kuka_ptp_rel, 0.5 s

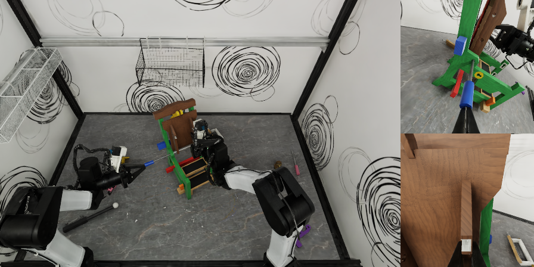R joints 30 104 54 39 2 0, 454 -39 193, 87 47 -17, 48 -88 1, 8. L joints -1 93 26 46 56 -15, 338 161 132, 51 -84 -18, -67 -52 52, 3. Camera -125 -53 897, 64 -1 -77, -1 -100 1

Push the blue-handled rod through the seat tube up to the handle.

R: PTP_REL {A1 0.00, A2 -0.03, A3 0.07, A4 -0.19, A5 0.04, A6 0.06}
R: GRIP(0.0)
L: PTP_REL {A1 -0.75, A2 1.21, A3 1.14, A4 0.24, A5 0.12, A6 -0.11}
L: GRIP(3.7)
